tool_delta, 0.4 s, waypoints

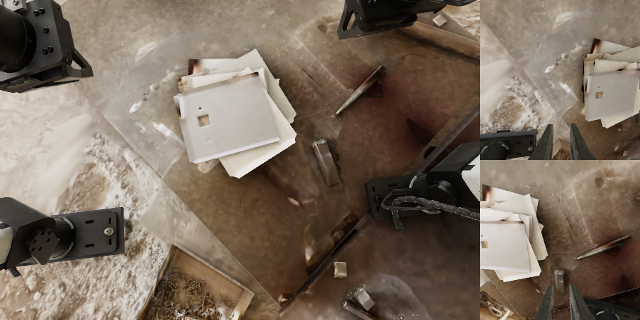R 143 329 248, -20 97 11, 95 16 26, 17. L -211 324 187, 15 97 21, 96 -19 20, 17. Camera 516, -1 98 21, 100 1 0

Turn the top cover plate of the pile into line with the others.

R468411594514480499499 L438568592490482489499
